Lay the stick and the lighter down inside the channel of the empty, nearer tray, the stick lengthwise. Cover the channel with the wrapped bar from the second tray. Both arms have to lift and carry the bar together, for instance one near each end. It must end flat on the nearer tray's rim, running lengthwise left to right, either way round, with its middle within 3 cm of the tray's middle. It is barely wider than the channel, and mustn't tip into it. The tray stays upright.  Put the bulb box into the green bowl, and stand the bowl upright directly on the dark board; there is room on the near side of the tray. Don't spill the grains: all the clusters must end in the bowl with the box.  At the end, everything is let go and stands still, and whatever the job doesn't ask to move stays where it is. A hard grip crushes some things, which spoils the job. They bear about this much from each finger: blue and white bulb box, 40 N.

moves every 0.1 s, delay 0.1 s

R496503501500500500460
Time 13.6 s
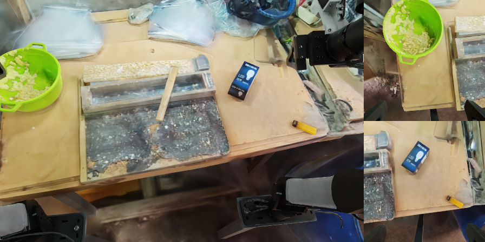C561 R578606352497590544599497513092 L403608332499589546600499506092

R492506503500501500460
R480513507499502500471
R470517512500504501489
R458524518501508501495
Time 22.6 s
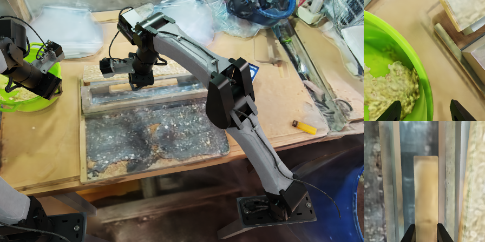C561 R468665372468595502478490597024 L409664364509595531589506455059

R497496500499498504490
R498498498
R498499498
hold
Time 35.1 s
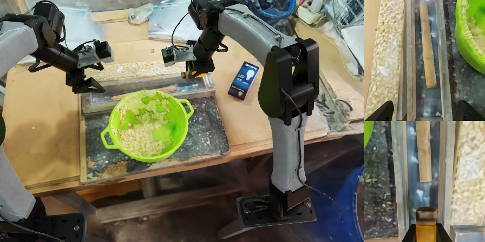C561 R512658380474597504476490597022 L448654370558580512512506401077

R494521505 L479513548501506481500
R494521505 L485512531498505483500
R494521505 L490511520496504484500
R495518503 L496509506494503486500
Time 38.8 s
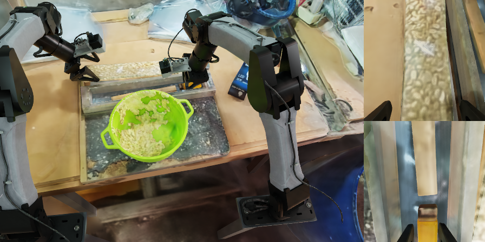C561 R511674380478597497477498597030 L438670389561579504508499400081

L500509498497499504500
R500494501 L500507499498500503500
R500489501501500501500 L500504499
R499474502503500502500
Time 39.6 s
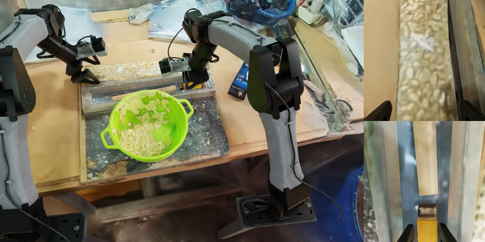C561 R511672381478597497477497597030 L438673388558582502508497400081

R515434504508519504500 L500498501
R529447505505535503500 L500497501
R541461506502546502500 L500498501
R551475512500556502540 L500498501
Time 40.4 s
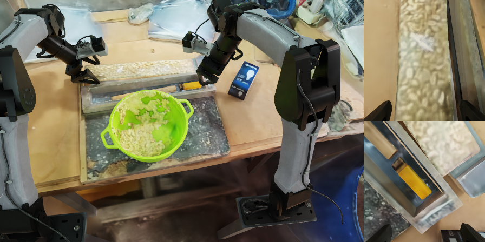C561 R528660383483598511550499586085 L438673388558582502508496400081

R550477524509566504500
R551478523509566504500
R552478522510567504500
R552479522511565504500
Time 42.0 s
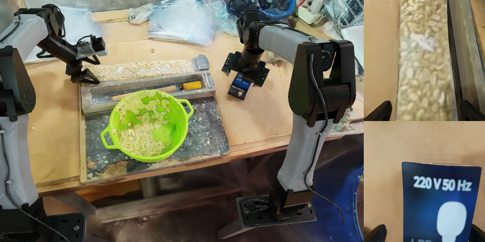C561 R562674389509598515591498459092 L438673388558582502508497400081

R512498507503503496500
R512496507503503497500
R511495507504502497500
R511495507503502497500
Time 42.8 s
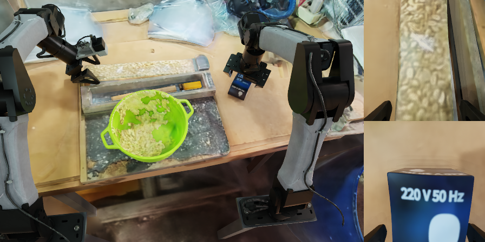C561 R564675390512598516590496457092 L438673388558582502508497400081

R500496503
R499497502
R499497502
R498497502
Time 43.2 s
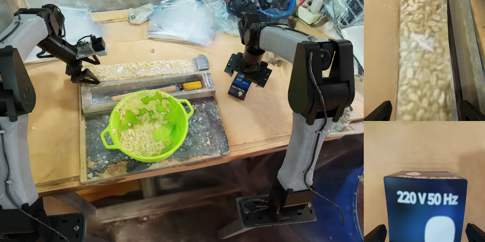C561 R565674391513598517590495456092 L438673388558582502508497400081

R498497502
R498497502
R499498501
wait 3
R499499499500500501495
R499499499500500501495
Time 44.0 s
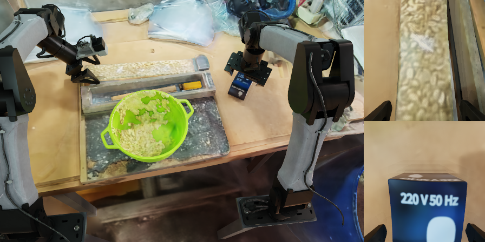C561 R565674391513598517590496456091 L438673388558581502508496400081

R499500499500500501492
R499500499500500501492
R499500499500500501492
R499500499500500501492
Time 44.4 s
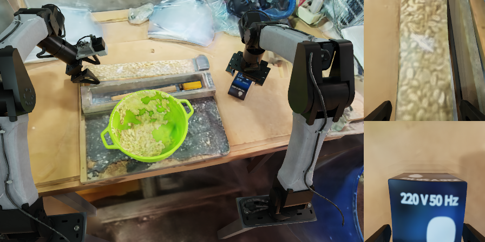C561 R565674391513598517590496456080 L438673388558581502508496400081

R499500499500500501492
R499500499500500501492
R499500499500500501492
R499500499500500501492
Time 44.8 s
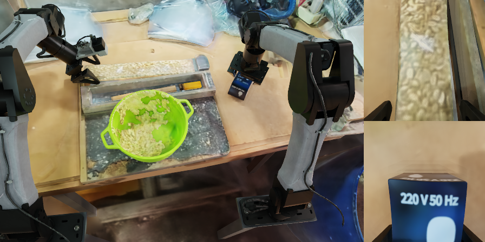C561 R565674391513598517590496456066 L438673388558581502508496400081

R499500499500500500492
R499500499500500500492
R499500499500500500492
R500500499500500500492
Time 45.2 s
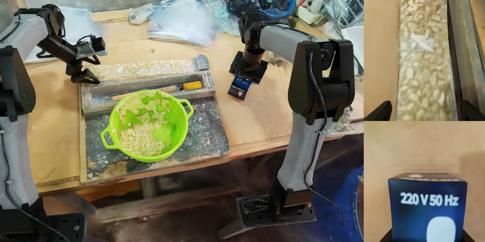C561 R565674391513598517590496456055 L438673388558581502508497400081

R500500500500500500492
R500500499500500500492
R500500499500500500495
R500500499500500500495
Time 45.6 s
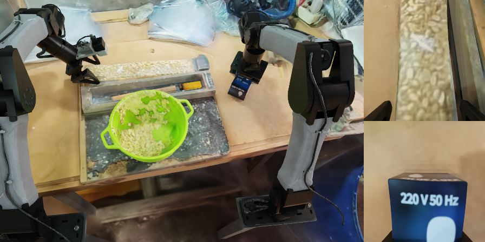C561 R565674391513598517590496456054 L438673388558581502508497400081

R500494500500500500506
R500489500
R500472499
R500456501
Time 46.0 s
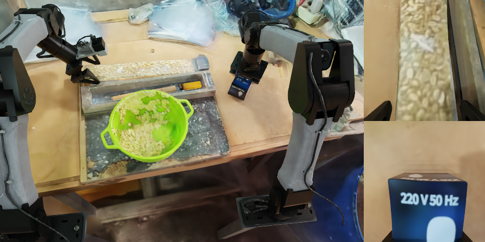C561 R565674391513598517590496456054 L438673388558581502508497400081

R500431502
R500413501
R494409491501498500500
R489414479498495500500
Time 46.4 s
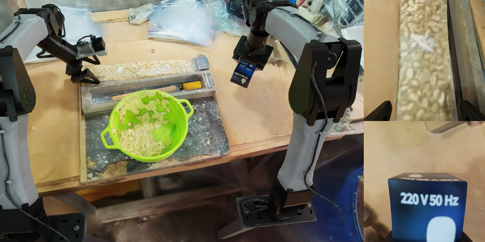C561 R564656395512597521590498456054 L438673388558581502508497400081

R473432460495489499500
R457446448494484499500
R443462438494479499500
R437469437496476499500
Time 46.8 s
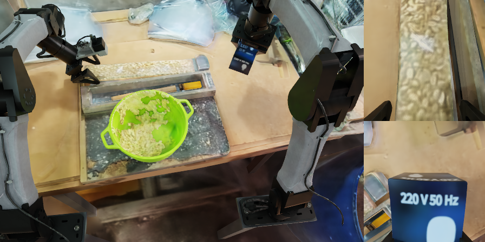C561 R551635386509597522595498469054 L438673388558581502508497400081

R436477438498475499500
R437487438497475498500
R438492440497475498500
R439493442498476498500
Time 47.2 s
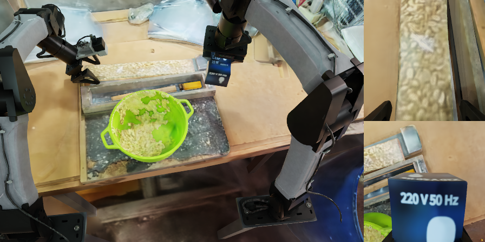C561 R530629370503597523600498494054 L438673388558581502508497400081

R440492443498476498500
R441490443499477499500
R442492446499478499500
R441496451500479500500
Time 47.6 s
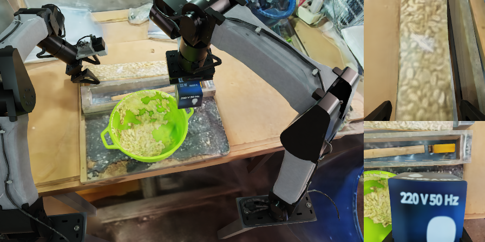C561 R504628349496597523596498528054 L438673388558581502508497400081

R448513460499483498500
R456530467498486496500
R471539481498491497500
R480542491499495498500
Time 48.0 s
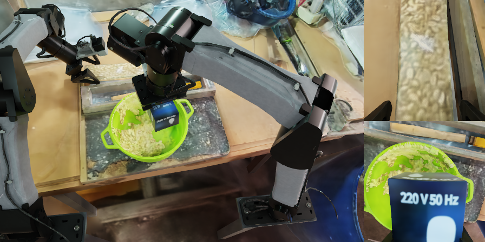C561 R491630336493598521589497545054 L438673388558581502508497400081

R487535499
R488523503
R488512504502500503500
R490506503
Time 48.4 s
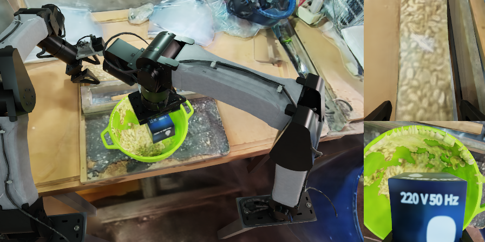C561 R489640334495598519588495547054 L438673388558581502508497400081

R492503502
R494503501
R496503500
R496503500
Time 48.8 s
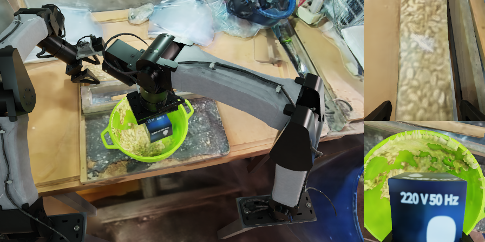C561 R487641335493598520588497547054 L438673388558581502508497400081

R497503500
R498503500
R499503500
R500503501
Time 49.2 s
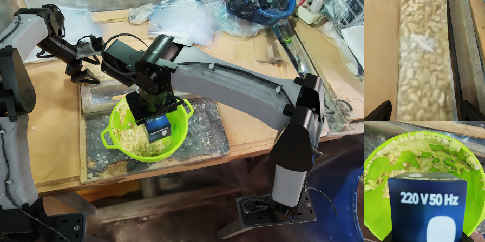C561 R487641335492598520588497547054 L438673388558581502508497400081

R500503501
R500503501
R500503501
R501502501
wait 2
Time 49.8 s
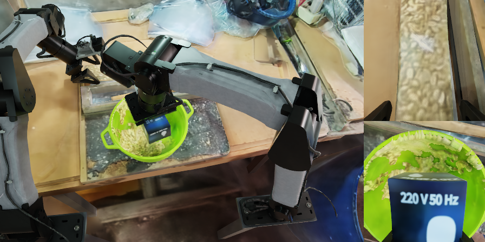C561 R487642335493598520588497547054 L438673388558581502508497400081

hold
R498504502 L500500500500500500467
R496509504 L500500500500500500467
R494520506 L500500500500500500483
R494530507 L500500500500500500486
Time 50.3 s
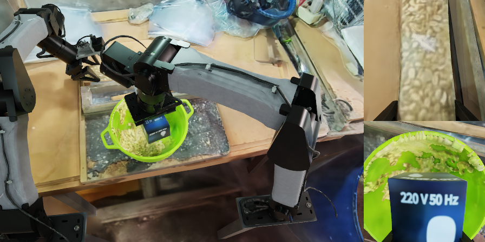C561 R486644335493598520588497547054 L438673389558581502508497400063

R494537507 L500500500500500500486
R493539508 L500500500500500500486
R492536508
R492532507502499503500
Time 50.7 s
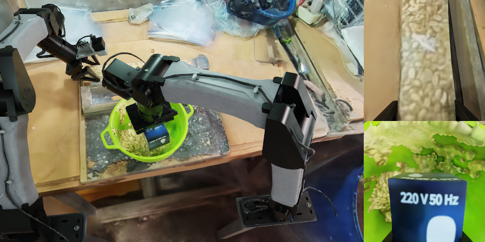C561 R486656335496598519588495547054 L438673389558581502508497400063

R492523507502499503500 L500500500500498500490
R493516506502499503500 L499500501500496500490
R494509506502499503500 L499500501500493500490
R496506505 L499500502500490500490
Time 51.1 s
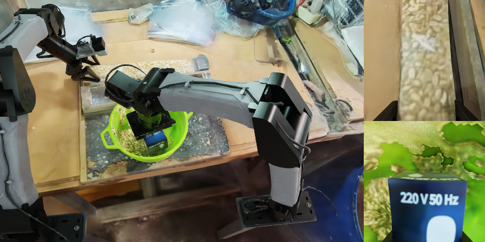C561 R484664335494598519588496547054 L438673388558581503509497400063

R498504504 L499500502500490500490
R499502504 L498499504500491500490
R500502503501499500519 L498499504500493500490
R501501503501499500519 L498500503500495501490
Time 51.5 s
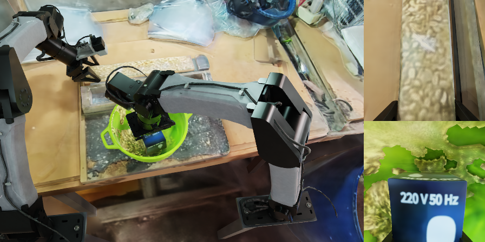C561 R484665336493598520588497547058 L438673388558581506515496401063

R501501502500499499511 L499500502500496501490
R502501502 L499500502501497501490
R502501502 L498500502501497501490
R502501502 L498500502
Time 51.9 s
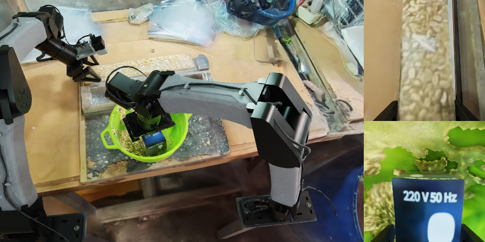C561 R483665336492598520588497547072 L438673388558581507518496402063

R502495502 L498500502
R502489502
R501473502
R500457502
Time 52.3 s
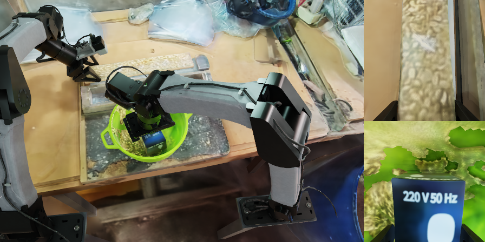C561 R483665336493598520588497548072 L438673388558581508519496402063

R501439501
R505429499
R511432500500499498500
R515441501500497496500
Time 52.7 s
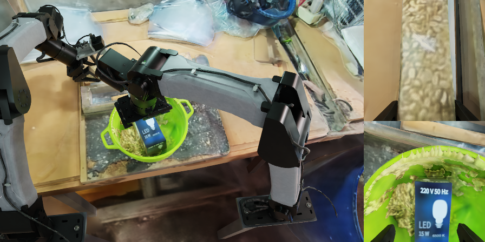C561 R479646338487597523588500548072 L438673389558581508519496402063

R522464512502491495512
R523478525504485495512
R524498544509476499506
R520505556512468504500
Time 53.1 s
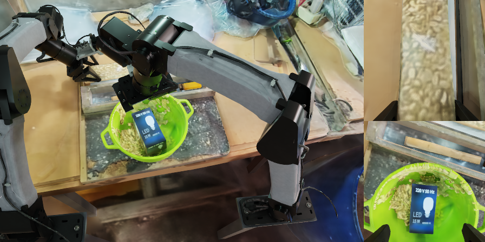C561 R483635345487596525584497555083 L438673389558581508519496402063

R515514564515461512500
R503508571518455521500
R493503574520451527500
R486499577521448531500
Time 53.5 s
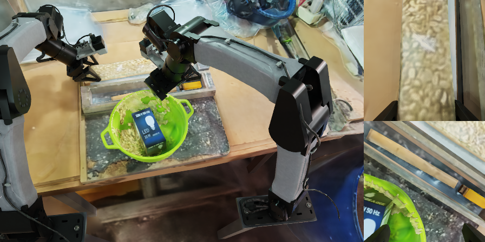C561 R496649365480595524565494576083 L438673389558581508519496402063

R482501573519448532500
R482514567516448529500
R482512556513452527500
R482500547512456527500
